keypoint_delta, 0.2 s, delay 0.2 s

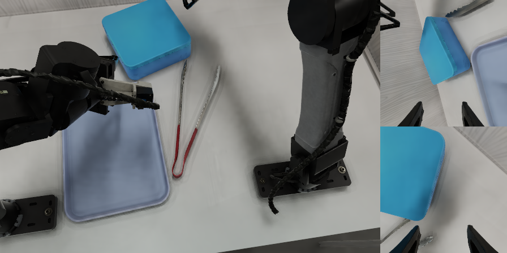R 16 457 530, -19 97 18, 69 1 72, 59. L -157 463 326, 23 57 79, -17 82 -54, 50. Camera 597, 0 92 40, 100 0 0

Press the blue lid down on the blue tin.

R515485493494499496497499506 L500500500501497502499504497
